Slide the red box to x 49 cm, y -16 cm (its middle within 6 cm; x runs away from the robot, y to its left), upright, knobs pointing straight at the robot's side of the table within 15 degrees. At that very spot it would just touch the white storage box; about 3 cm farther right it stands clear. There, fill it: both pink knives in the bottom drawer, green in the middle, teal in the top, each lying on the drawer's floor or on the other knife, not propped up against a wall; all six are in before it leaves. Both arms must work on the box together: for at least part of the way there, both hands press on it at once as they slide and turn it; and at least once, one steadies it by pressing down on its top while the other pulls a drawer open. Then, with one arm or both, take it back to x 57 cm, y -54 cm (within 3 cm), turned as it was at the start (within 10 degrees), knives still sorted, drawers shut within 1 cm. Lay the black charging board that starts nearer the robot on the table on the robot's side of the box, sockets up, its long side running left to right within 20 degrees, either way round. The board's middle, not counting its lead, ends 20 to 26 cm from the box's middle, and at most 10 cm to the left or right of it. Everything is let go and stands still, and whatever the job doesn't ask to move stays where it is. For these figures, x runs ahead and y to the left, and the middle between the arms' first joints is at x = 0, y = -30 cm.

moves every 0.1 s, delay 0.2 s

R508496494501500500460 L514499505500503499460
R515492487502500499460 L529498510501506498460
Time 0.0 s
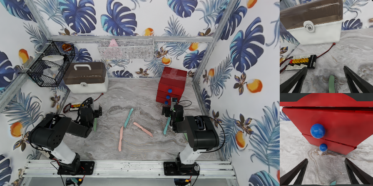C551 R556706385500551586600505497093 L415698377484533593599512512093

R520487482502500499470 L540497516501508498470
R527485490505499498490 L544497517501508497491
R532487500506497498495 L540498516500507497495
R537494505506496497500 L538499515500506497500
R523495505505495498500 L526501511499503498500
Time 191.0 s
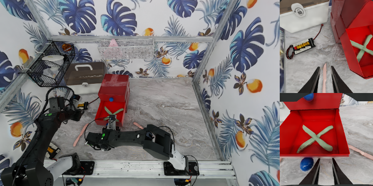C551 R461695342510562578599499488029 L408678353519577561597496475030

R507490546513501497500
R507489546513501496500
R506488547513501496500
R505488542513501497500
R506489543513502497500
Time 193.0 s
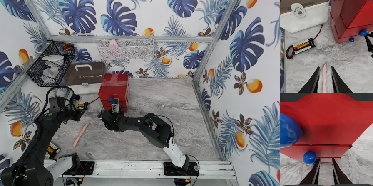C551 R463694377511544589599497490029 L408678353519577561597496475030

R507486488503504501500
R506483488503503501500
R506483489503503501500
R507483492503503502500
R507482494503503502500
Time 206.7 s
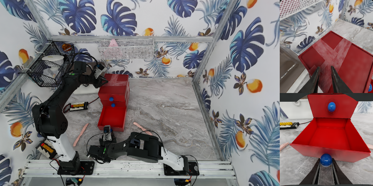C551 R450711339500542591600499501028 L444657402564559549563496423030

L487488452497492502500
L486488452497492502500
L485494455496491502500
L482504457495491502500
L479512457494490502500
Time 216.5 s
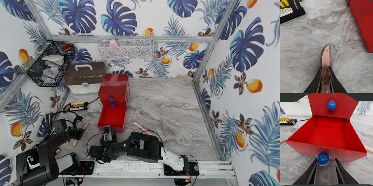C551 R452712339502543590600492502043 L401717338518582554596497473018

R494472490500502508500 L500485498
R502461489498498507500 L502470501500502500490
R508451488496495507500 L502456507501504500490
R521454493494490507500 L508454515501510500490
R528465498491486504500 L515461517500516500490
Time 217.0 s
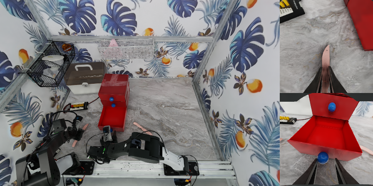C551 R453710338503544590599488502043 L402715336518583553596495474018

R520482499492487503500 L517477511498516499490
R516490502491486504500 L519480512498518498490
R516493501490484505500 L520477516500521498490
R515494500491486505500 L518475518502519498490
R514490500491484506500 L519472521503521498490
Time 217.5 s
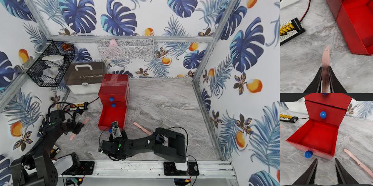C551 R468700336493554584597484519043 L406701342525584548591496459018

R513490501490483507500 L522473520503522498490
R514494499491485506500 L521476518502521498490
R515492500491484506500 L522475517503521498490
R515492499490482505500 L524475516502521498490
R513494498491484505500 L523477515502518497490
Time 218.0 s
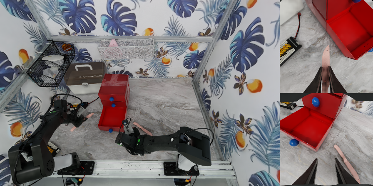C551 R483701336484565574592482536043 L412694349535584541580496440018

R516493499491483504500 L528480512502516497490
R519496497490481503500 L534484507502513497490
R517498495491482502500 L533487506502511497490
R517497496491483502500 L536490505502506497490
R515498495491482502500 L538492505502502497490
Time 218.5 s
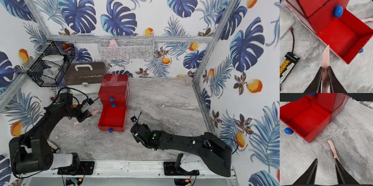C551 R496701336474574562584485552043 L421689353542584534566497425018

R514498495492483502500 L538493506502500497490
R514498495493484502500 L538494506503498498490
R510497494493483502500 L537495507503496498490
R507497494494485503500 L535494508504495498490
R505496496495487503500 L534496512504495498490
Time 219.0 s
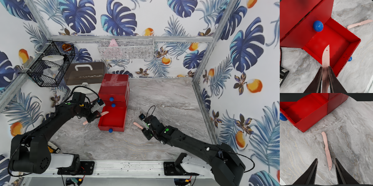C551 R508702336470582549575488565043 L437689352546584528560494420018

R501493497496488505500 L530498516505495498490
R498491499498490505500 L528500518504495498490
R493488501500492507500 L519501516504495499490
R490485504501495507500 L515501517503496499490
R488484506502496508500 L514499518504497498490
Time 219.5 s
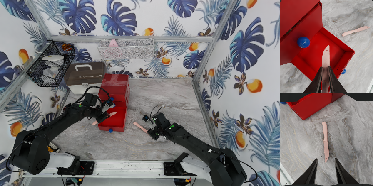C551 R515706333469587537566492575043 L451690352546584529560494421018

R487483507503498508500 L514500517504498498490
R487482509503499508500 L514498517504498498490
R487482509503499508500 L513495517505498498490
R487482510504499508500 L512495517505499498490
R487482511504500508500 L512494517505499498490
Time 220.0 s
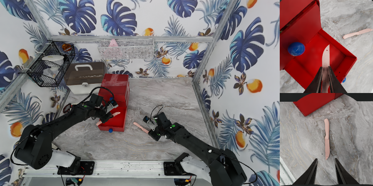C551 R516706331468588534563493577043 L455694353545584529562494422018

R487482511504500509500 L513493517505499498490
R487482511504500509500 L512491517506499498490
R486482511504500509500 L510489517506499498490
R486482510504500508500 L507488516506499498490
R486482510504500508500 L506488515505500498490
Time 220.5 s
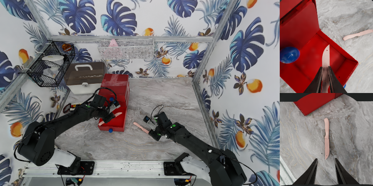C551 R516706331468588533562493578043 L458696354545585529563494422018

R486482510504500508500 L506489514505500498490
R486482511504500508500 L506489514505500498490
R486481511504501509500 L506490513505500498490
R485481511504501509500 L506490513505500498490
R485481511504501509500 L506490513505500498490
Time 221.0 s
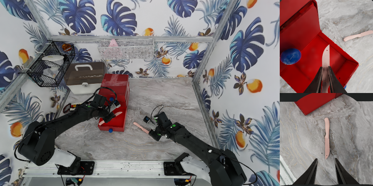C551 R517706331468589533562493578043 L458695355545584530563494423018

R485481511504501509500 L506490513505500498490
R486481511504501509500 L505490513504500498490
R486481511504501509500 L505491511504500498490
R485481511504501509500 L504492509503500498490
R486481511504501509500 L503493508503500498490
R486481511504501509500 L503493508503500498490
R486481511504501509500 L503493508503500498490
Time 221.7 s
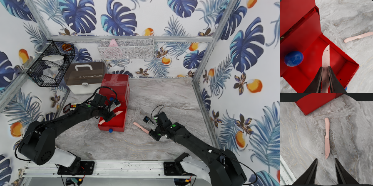C551 R516706331468589533562494578043 L459695356545584531563495423018

R486481511504501508500 L503493508503500498490
R486481511504501508500 L503494508503500498490
R487483510504501508500 L503494507
R489487509503501507500 L503495506
R489487509503501507500 L502497504
R489488508503501506500 L501497504
R490488509503501506500 L501497503
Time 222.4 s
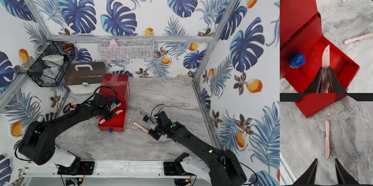C551 R515705331466588534561494579043 L459694357546583533563496422018

R490488509503501506500 L501497503
R490488509503501506500 L502497503
R490488509503501506500 L502497503
R490488509503501506500 L502497503
R490488509503501506500 L501497503
R490488509503501506500 L501498503
R490488509503501506500 L501498502
R491489508503501506500 L501498502
R493492506502502504500 L501499502
R496496503501501503500 L501499502
R498498502 L501498501
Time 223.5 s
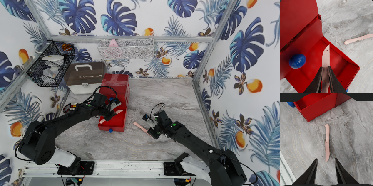C551 R513702333463586535561494579043 L459693358546582533563496422018

R499498502 L501498501
R499499501 L501498502
L501498502
L501498502
L501498501
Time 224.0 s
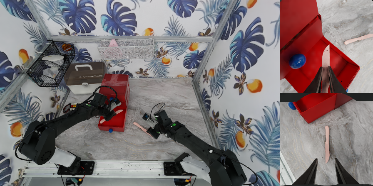C551 R513702334461585536562495578043 L459693358546582533563496422018

R490509508500501500494 L501504506
R482519515500501500494 L502510510
R481521517 L502511511
R478522520 L501517509
R476519523504502502500 L501520507
R478518523504502501500 L500521505
R480516522504502501500 L499528500
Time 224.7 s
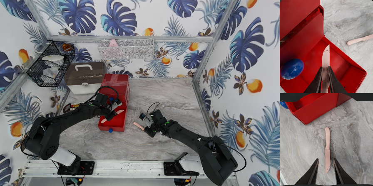C551 R507710338462586533562497579038 L460698361546583533563496423018

R482512520505502502500 L498528498
R484511517504502501500 L498525499
R488510513503502501500 L498521499
R491509511503502500500 L499517499
R493508508503501500500 L499515499
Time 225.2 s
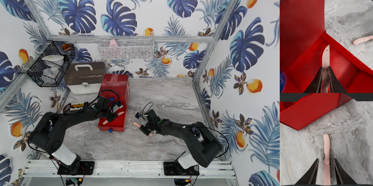C551 R501717344461586534563497578038 L460707361546582533563496423018

R494509506 L498515498
R495509505 L497515497
R496510504 L497515496
R496510504 L497515495
R497509503 L497513495
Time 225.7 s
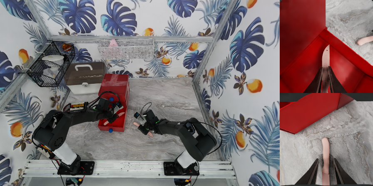C551 R499720346460584536563496578038 L461711362546582535563497423018

R498507502 L497510495
R499504501 L497508495
R499504501 L496507494
R500504500 L496508494
R500504500 L496508493
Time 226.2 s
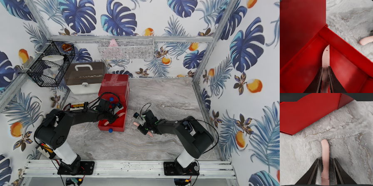C551 R498721347460584536563496578038 L461712363547581535563497423018

R501504500 L496508493
R501505500 L496508493
R501504500 L496508493
R501505499 L496508493
R501505500 L496508493
R501505499 L497507494
R501505499 L497505495
R501505499 L497505495
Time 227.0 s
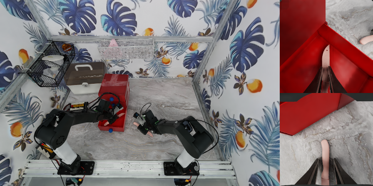C551 R497721347460584537563496578038 L461713362546581535563497423018

R501505499 L498504496
R501505499 L499503497
R501504499 L499503497
R501503500 L499503497
R501503499 L499503497
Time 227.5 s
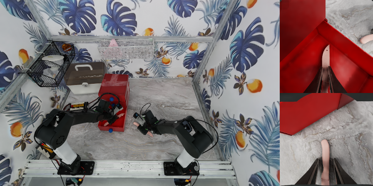C551 R497722347460584537563495578038 L460714362546582534563497423018

R501503499 L499503497
R501503499 L499502497
R502503499 L499502497
R502503499 L499502497
R502503499 L499502497
R502503498 L499502498
R502503498 L499502498
R502503498 L499502498
R502503498 L499502498
R502503498 L499502498
R502503498 L499502498
R502502498 L499501498
R502502498
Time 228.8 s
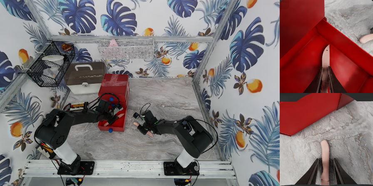C551 R497722347461584538563495577038 L460714361547582534563496423018

R501503498
R501502498
R501502498499500499462 L500500500500500500514
R502502498499500499462 L500500500500500500513
R502503498499500499483 L500500500500500500512
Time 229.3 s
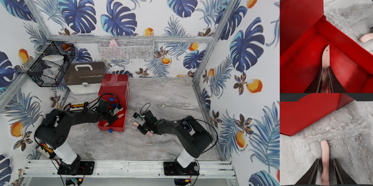C551 R497722347461584538563495577038 L460714361547582534563496422018

R502502499499500499484
R502503498499500499484
R502502498
R502502499 L500493500
R502502498 L499485500
R502497498 L499471499
R502492498 L500455500
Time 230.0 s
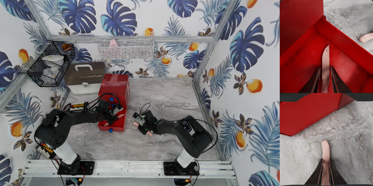C551 R497722347460584538563495577017 L460714361547582533563496422030

R503490498 L502450503
R501473499499501499490 L500445502
R498456500 L496447496499499501500
R489446506501503501490 L483457492498495501500
R482446508501505502490 L472465490499491500500
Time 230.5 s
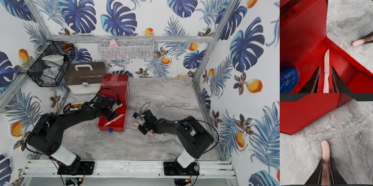C551 R498720347463586536563495577017 L460701362547581535563497422030

R481455507499507501490 L463476488499487500500
R482463505498508499490 L458484486498485500500
R481465506498509499490 L456489485498483500500
R480467508498509499490 L455489486498482500500
R477477506498508499490 L455488488499482500500
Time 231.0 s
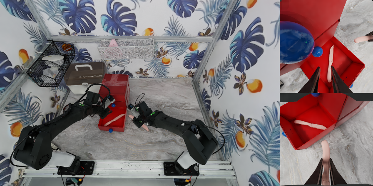C551 R490702351462584540566494574017 L451689361545579541570498429030

R475485505498507499490 L454487489500482500500
R473490503498505499490 L454489488500482500500
R468494503498504500490 L454489487500482500500
R464494504500503501490 L455489487499482500500
R466495504500503501490 L462490488499484500500
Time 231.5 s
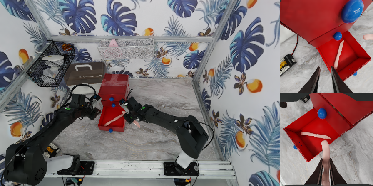C551 R476693354466585540571495570017 L432684358535578552585497447030

R464496504501503501490 L467492488499486499500
R462495506501503501490 L470493488499487499500
R466494506501503501490 L474494489499489499500
R468497508 L479494490499491499500
R473500510 L484495490499493499500
